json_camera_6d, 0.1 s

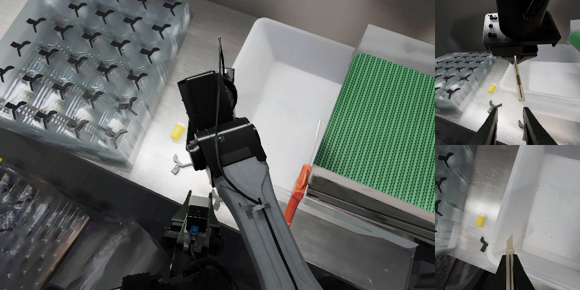R 0 -27 674, 0 -14 99, 99 12 1, 10. L -32 96 632, 12 -84 53, 99 15 2, 34. Camera 781, 0 -39 -92
{"right": {"position": [0.000, -0.027, 0.674], "rotation": [0.118, -0.984, -0.136, 0.993, 0.118, 0.013], "gripper": 0.010}, "left": {"position": [-0.032, 0.096, 0.632], "rotation": [0.102, -0.522, -0.847, 0.988, 0.155, 0.023], "gripper": 0.034}}

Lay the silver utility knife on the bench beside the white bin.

{"right": {"position": [-0.002, -0.030, 0.655], "rotation": [0.132, -0.977, -0.168, 0.991, 0.130, 0.019], "gripper": 0.004}, "left": {"position": [-0.022, 0.087, 0.622], "rotation": [0.097, -0.503, -0.859, 0.990, 0.138, 0.031], "gripper": 0.034}}
